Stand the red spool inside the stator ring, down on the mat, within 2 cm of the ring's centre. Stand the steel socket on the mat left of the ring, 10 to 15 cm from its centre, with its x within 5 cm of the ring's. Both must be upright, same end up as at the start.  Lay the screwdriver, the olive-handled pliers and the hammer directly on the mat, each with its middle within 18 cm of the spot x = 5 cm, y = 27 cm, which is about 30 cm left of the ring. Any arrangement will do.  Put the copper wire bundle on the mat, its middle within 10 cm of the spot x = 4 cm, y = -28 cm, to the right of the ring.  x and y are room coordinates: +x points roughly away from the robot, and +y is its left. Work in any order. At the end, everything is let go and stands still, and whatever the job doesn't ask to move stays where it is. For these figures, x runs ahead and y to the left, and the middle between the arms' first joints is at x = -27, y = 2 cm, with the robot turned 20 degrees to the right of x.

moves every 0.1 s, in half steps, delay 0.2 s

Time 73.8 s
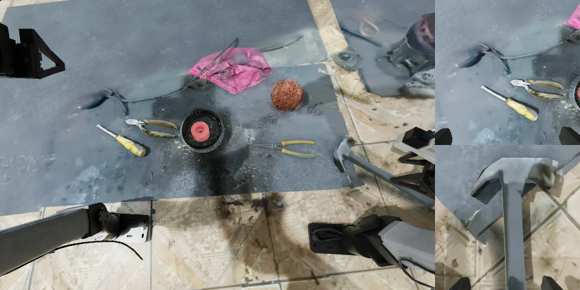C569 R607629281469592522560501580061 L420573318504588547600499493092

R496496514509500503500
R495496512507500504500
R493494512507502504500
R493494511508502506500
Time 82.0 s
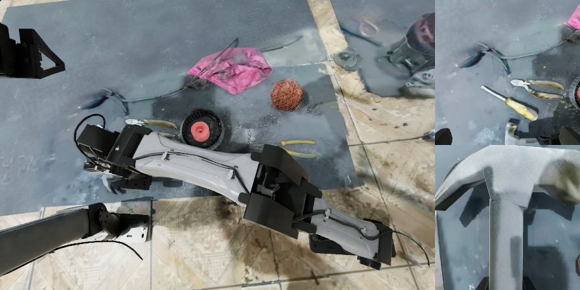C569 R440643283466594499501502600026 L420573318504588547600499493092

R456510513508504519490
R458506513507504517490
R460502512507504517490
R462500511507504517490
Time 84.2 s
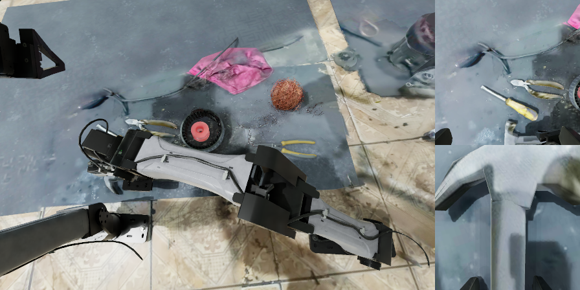C569 R440645283465594499501501600046 L420573318504588547600499493092

R504480507502506499500
R508460506502506501500
R525418505504510505500
R541378504505514509500
R577342513508528512500
R597318523512540519500
R627346535512556519500
R641386552512568519500
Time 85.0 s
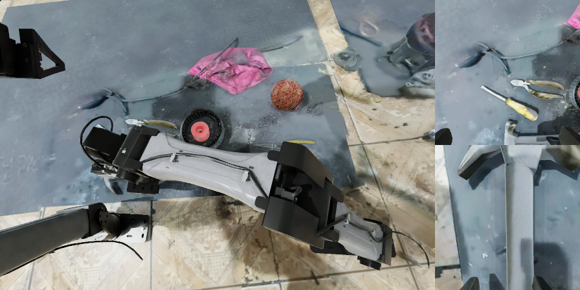C569 R452632279468595499507503600046 L420573318504588547600499493092

R650434562513576515505
R649460564512580513505
R647466565512584513500
R647462565515586514500
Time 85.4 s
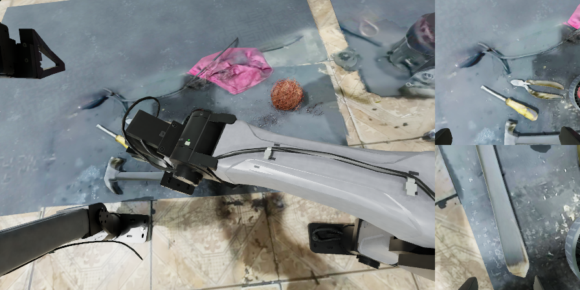C569 R482623282471595510537502593051 L420573318504588547600499493092

R649458566517588514500
R654462562516588512500
R662468560516590510500
R671474555512592507500
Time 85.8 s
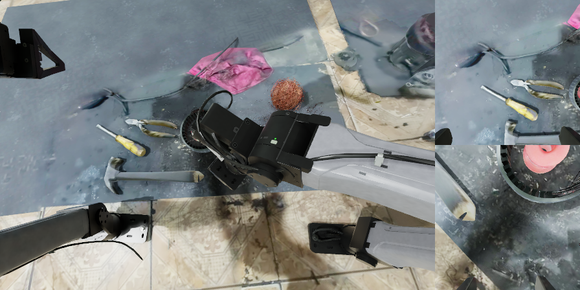C569 R509621287477595522571500571051 L420573318504588547600499493092

R678478549509592503505
R682482544508592500505
R686486536506592498500
R689488531505594496500
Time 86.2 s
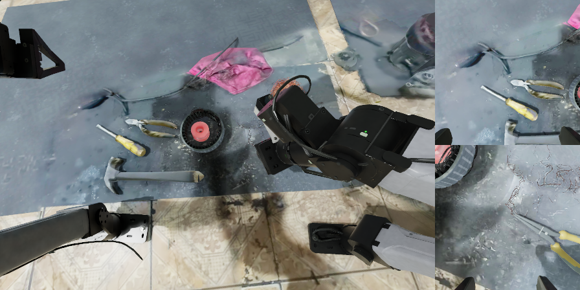C569 R536619294487594532595502532055 L420573318504588547600499493092

R690488529505594494500
R690488527503592495500
R688490523502592493500
R686490522502592493500
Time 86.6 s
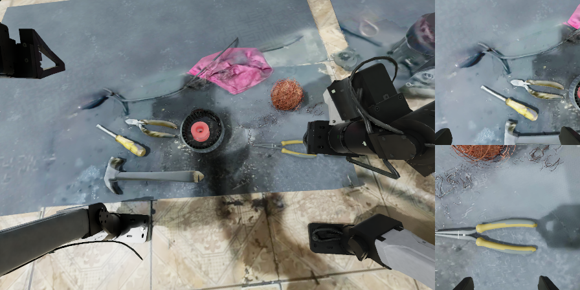C569 R570619298506594532597502475055 L420573318504588547600499493092

R682488523502592493500
R682486529502594493500
R685476539506598492500
R690470541507600489500
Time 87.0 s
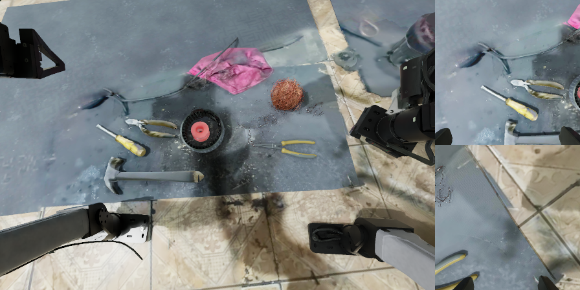C569 R594621299518596521577499436055 L420573318504588547600499493092

R692474543509602487500
R696480540508602485500
R678496530506594486500
R666508524504586486500
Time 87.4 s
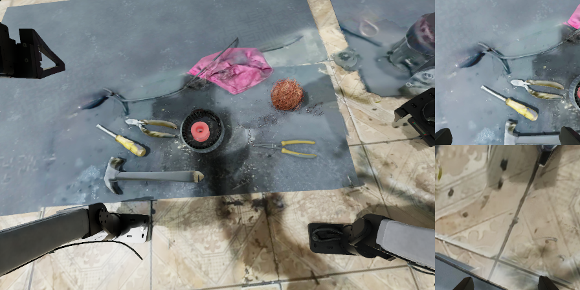C569 R621622304525597507536498407055 L420573318504588547600499493092

R629522514504566484500
R605528508504550484500
R573522505504532484500
R562512511505522482500
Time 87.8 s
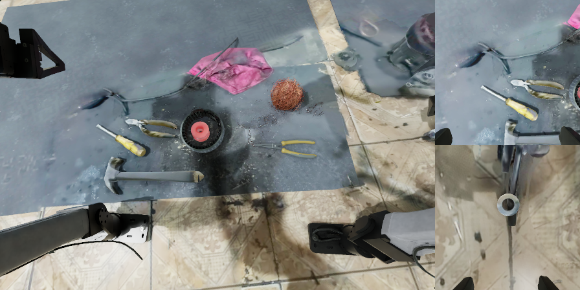C569 R640630305525597495500495400055 L420573318504588547600499493092

R552496514507514481500
R545486512507510481500
R540484509503510482500
R535484506502508485500
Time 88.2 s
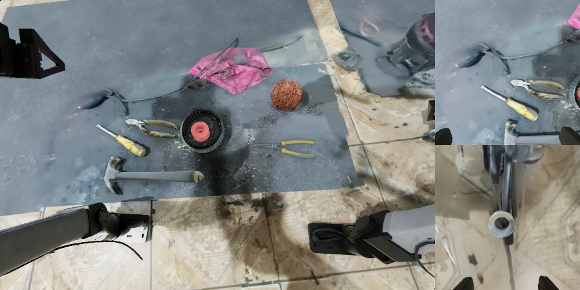C569 R642632306526596496496496400055 L420573318504588547600499493092

R535484504502508485500
R535484504502508485500
R535484504502508485500
R535484504502508485500
R533482505502508485500
R535482504502508485500
R531484505502508487500
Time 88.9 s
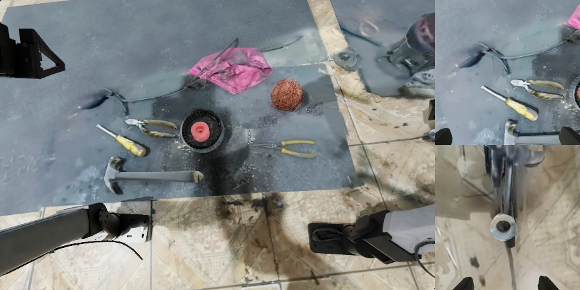C569 R643632306527596495496496400055 L420573318504588547600499493092

R527486507503506489500
R525486505503506489500
R525486505503506489500
R525488505501506489500
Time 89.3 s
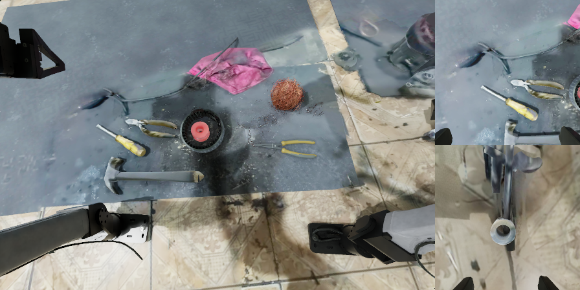C569 R644632306528596495495497400055 L420573318504588547600499493092

R525488505501506489500
R525488505502506491500
R522488504502506491500
R522486504503506491500
R522486504502504491500
R522486504502504491500
R522486504502504491500
R522486504502504491500
R522486504502504491500
R518490503502504491500
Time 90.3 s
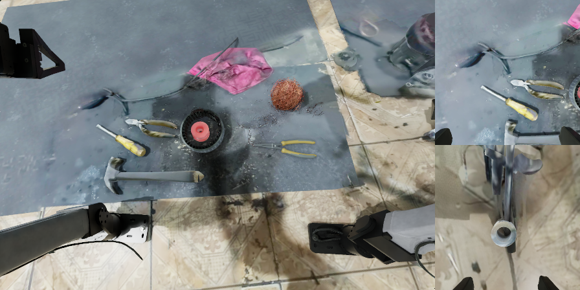C569 R644632307529596495494497400055 L420573318504588547600499493092

R511494501500504494500
R506498500
R504500501
hold
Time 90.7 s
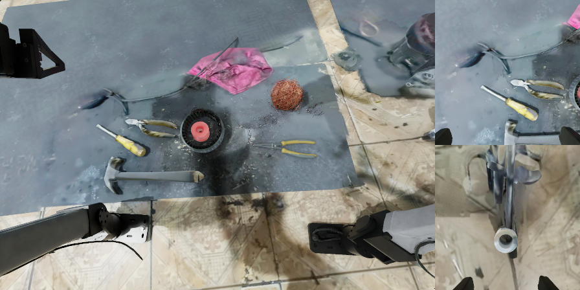C569 R646630307531595495493497400055 L420573318504588547600499493092

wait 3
R511520501
R519538501
R525560499
R524576495
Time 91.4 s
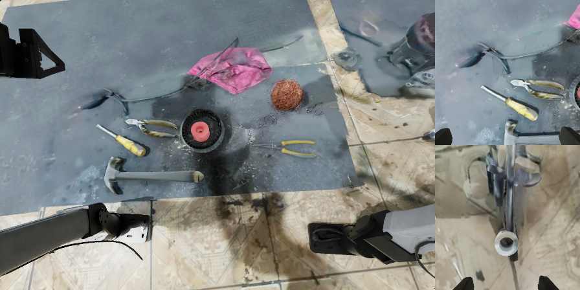C569 R648632307533594496492498400055 L420573318504588547600499493092

R515570493
R507556496498494501500
R503538497500492500500
R501534498498492501500
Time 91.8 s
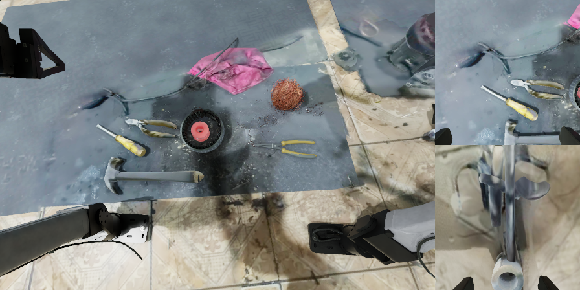C569 R652641307533594495488498401055 L420573318504588547600499493092

R496528495497492503500
R491524492495492504500
R489518491495492504500
R488516489495492506500
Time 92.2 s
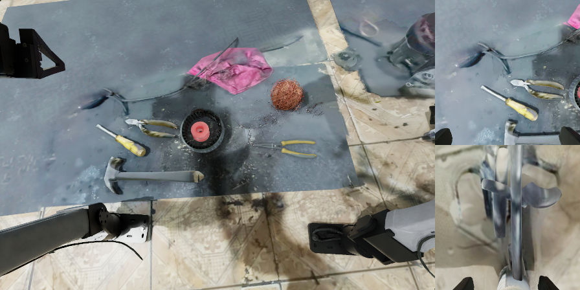C569 R654643308534594496489500401055 L420573318504588547600499493092

R488516489495492506500
R486516488495492506500
R486516489495492506500
R484516490495492506500
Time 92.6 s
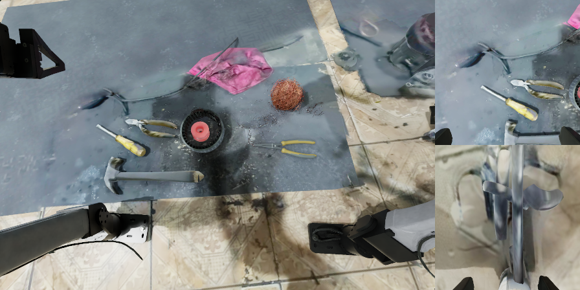C569 R654643308534594496489500401056 L420573318504588547600499493092

R484516490495494506500
R484516488495494506500
R484516488495494506500
R484516488495494506500
R484516490495494506500
R479520485494490508500
R476522484492488509500
R480518487494488508500
R483514493495490506500
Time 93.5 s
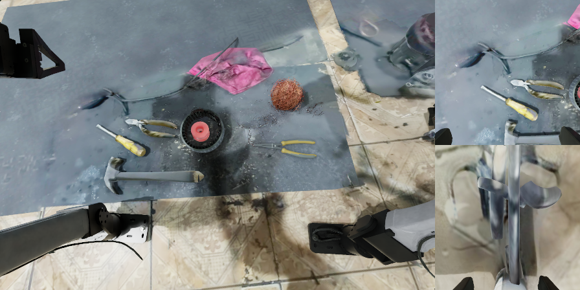C569 R653645307533594495490498400056 L420573318504588547600499493092

R486510496497492505494
R486508496499494504494
R486508496499494504488
R486508496499494504488
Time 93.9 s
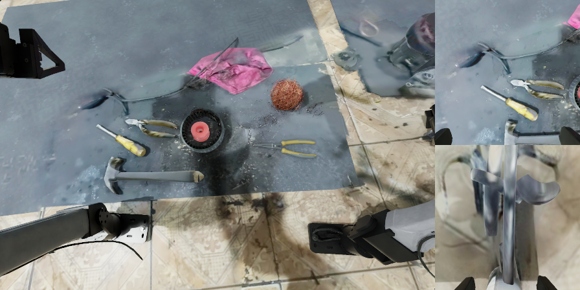C569 R653646306533594495492497400050 L420573318504588547600499493092

R489506497499494504488
R489504497499494504488
R489504497499494504488
R489504497499494504488
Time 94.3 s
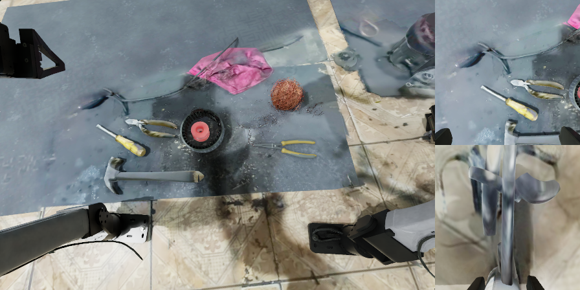C569 R652646306533594495492497400032 L420573318504588547600499493092

R486506496499494504488
R486506496499494504494
R488506495499496504494
R487486498499496504494
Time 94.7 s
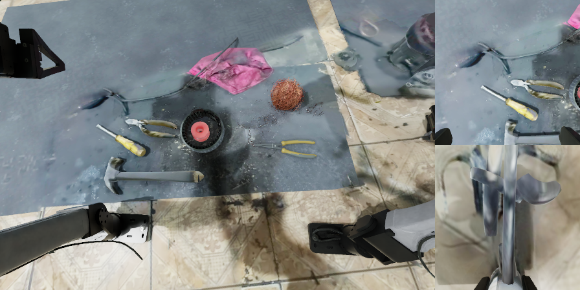C569 R653646306533594495492497400027 L420573318504588547600499493092

R487466498499496504504
R470424498501490504500
R456384501502484501500
R415356502504466499500
R376350506508452498500
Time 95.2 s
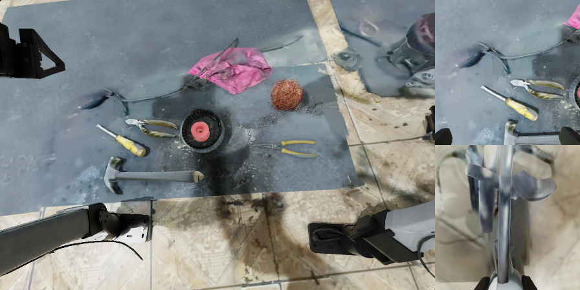C569 R651643304531595493493495400027 L420573318504588547600499493092

R335386499504436501500
R308436480496428507500
R301476470490426509500
R304486473490426509500
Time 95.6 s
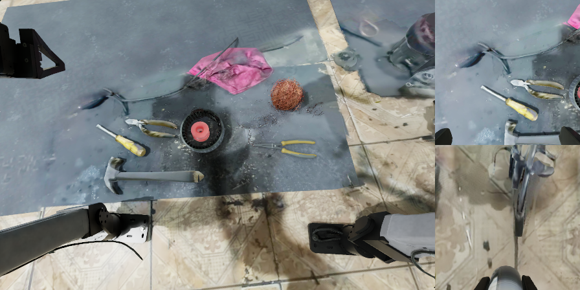C569 R632622307537593508520501402027 L420573318504588547600499493092

R309482476494428508500
R313478476498430507500
R314480472497432505500
R315482468495436506500
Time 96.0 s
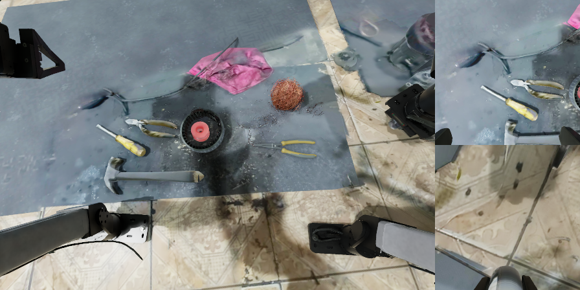C569 R602619306530593519557498418027 L420573318504588547600499493092

R320484464495440506500
R328484462495446504500
R333478464497452503500
R335470472501454502500
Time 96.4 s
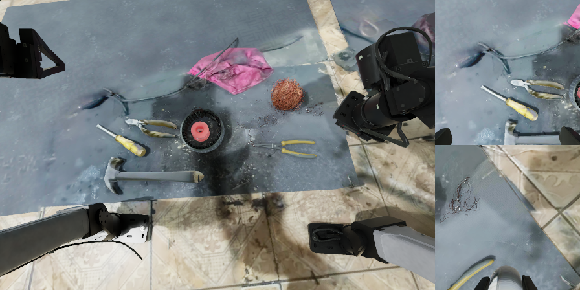C569 R571618304519594527585498448027 L420573318504588547600499493092

R336468482501456502500
R339470484502456499500
R339470484502456499500
R338470482502456499500
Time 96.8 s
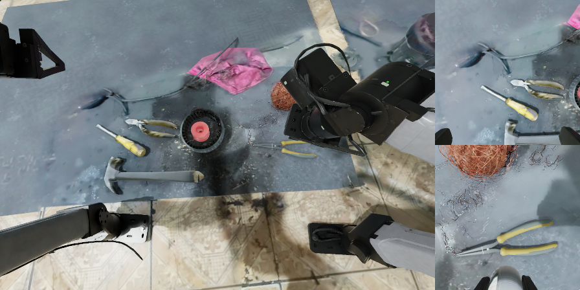C569 R541616301508595531597499477027 L420573318504588547600499493092

R339470484502456499500
R338470482501456498500
R340470481501454498500
R339470479501450496500
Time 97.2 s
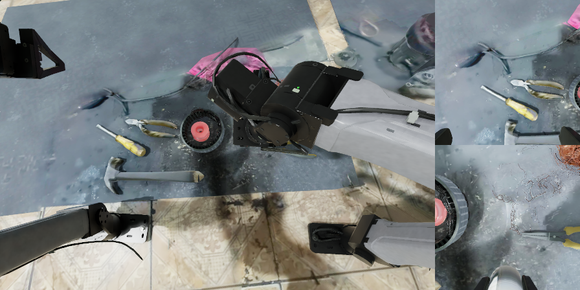C569 R512613300499594533600501503027 L420573318504588547600499493092

R341476477499448496500
R340482475498446494500
R346514475496448493500
R353544475495448491500
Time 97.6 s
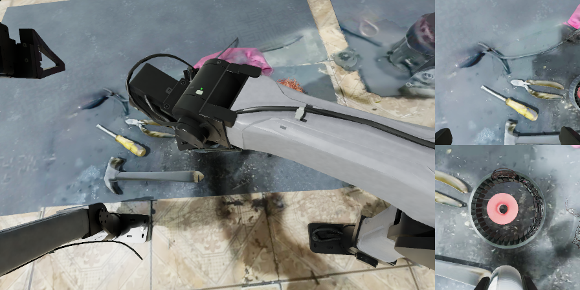C569 R483610301489593535596501526027 L420573318504588547600499493092

R385588480493458492500
R414614486493466492500
R447614491492476494500
R450598500497482503500
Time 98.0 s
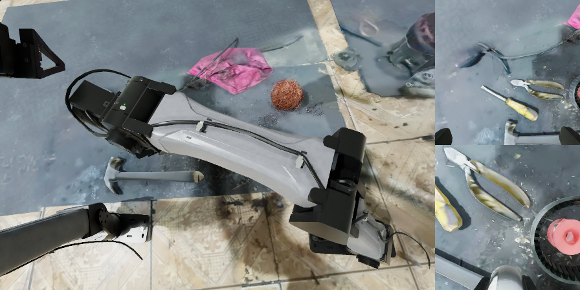C569 R463623301488594532589496545027 L420573318504588547600499493092

R458576500498488509500
R467562502498490509500
R471548500498492509500
R472540498498492509500
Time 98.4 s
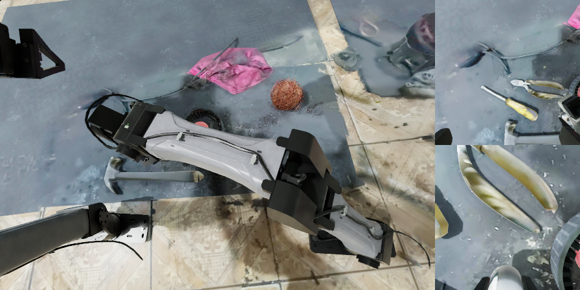C569 R460637302489595530587495549027 L420573318504588547600499493092

R478536496498494507500
R480534496495494506500
R483528493495494504500
R487520491495494504500
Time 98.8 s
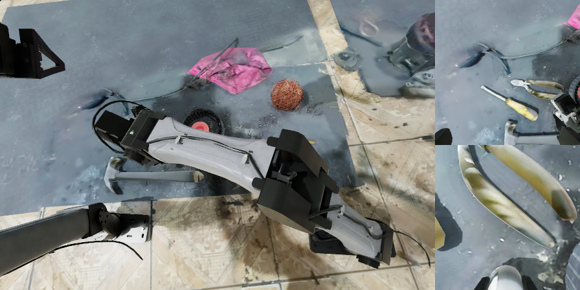C569 R457641303486594531587496550027 L420573318504588547600499493092

R489514493495496504500
R491510492497496503500
R491510492497496503500
R493510492496496501500
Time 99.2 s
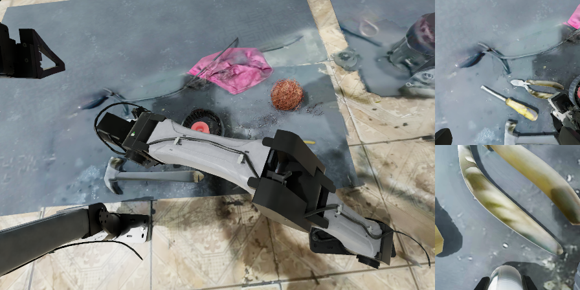C569 R457642303486594531586497550027 L420573318504588547600499493092

R493508492496496501500
R493508492496496501500
R493508492496496501500
R493508492496496501500
R493508492496496501500
R493506492
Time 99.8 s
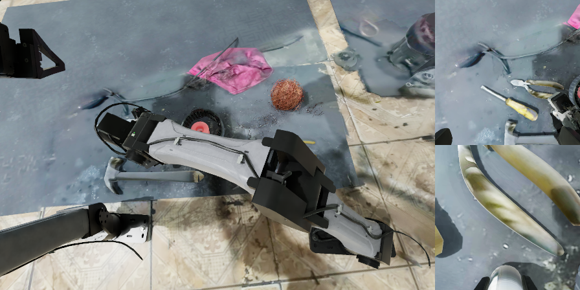C569 R457643303485594531586497550027 L420573318504588547600499493092

R494502495
R495498497
R496498501
hold
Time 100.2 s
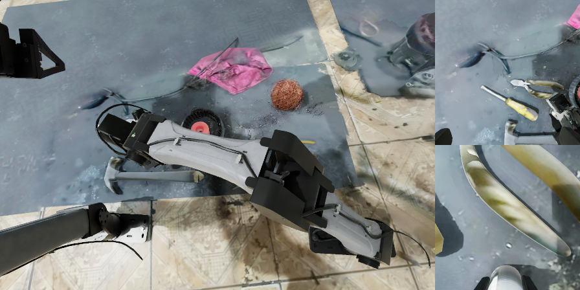C569 R457644302485595529586498551027 L420573318504588547600499493092

R496498501
R496496501
R496496501
R497494503
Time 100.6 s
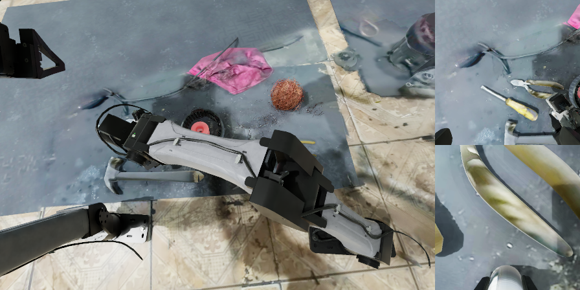C569 R457644302485595529586498552027 L420573318504588547600499493092

R497494503
R497494503
R502496499500500500516
R505496496499500498516
R505498496498500499514
R506498498
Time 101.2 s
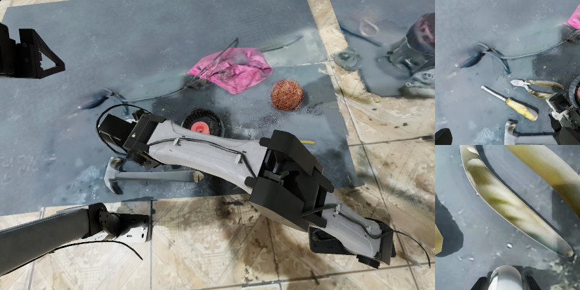C569 R457644302485595529586498552042 L420573318504588547600499493092

R506498498
R505498496
R505496496
R505496496
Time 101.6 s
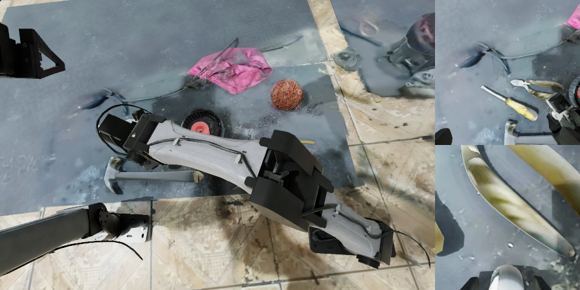C569 R457644302485595528586498552046 L420573318504588547600499493092

R508480493502500499500
R509464489
R515432481504500501500
R522398475507500504500
R528366467510502505500
R530340462512502507500
R533338465512504507500
R538348468514506504500
R539362476511508503500
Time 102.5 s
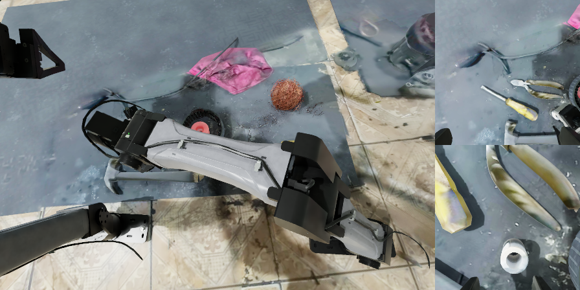C569 R457629297480593530584500554046 L420573318504588547600499493092

R537370478511508503500
R537390483511508503500
R535406485511508503500
R533426490509510502500
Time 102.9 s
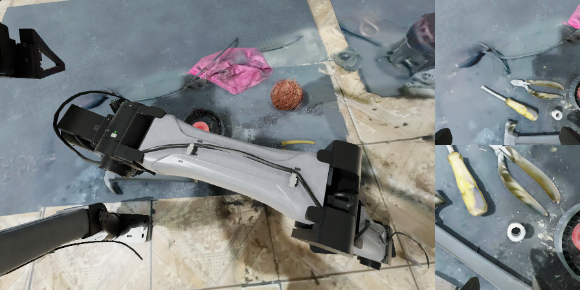C569 R458616293479592533584500555046 L420573318504588547600499493092

R527436494507510502500
R517478509507508504500
R508522521507508504500
R508522521507508504500
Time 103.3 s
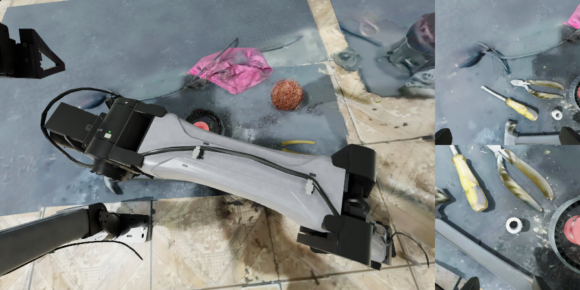C569 R460615292481592533584498554046 L420573318504588547600499493092

R501496518509506508500
R496466520510506512500
R501464518509506510500
R507466515508506506500
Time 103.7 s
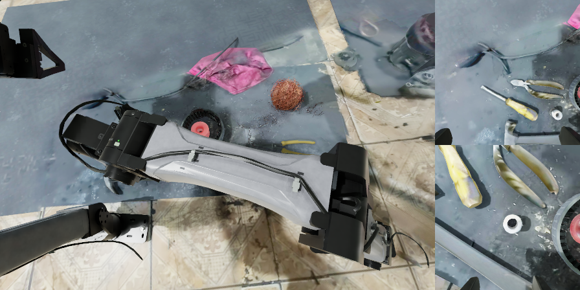C569 R460620292481592533584498554046 L420573318504588547600499493092

R508466514508506506500
R510466514508506506500
R510466514507506504500
R512468513507506504500
R512468513507506504500
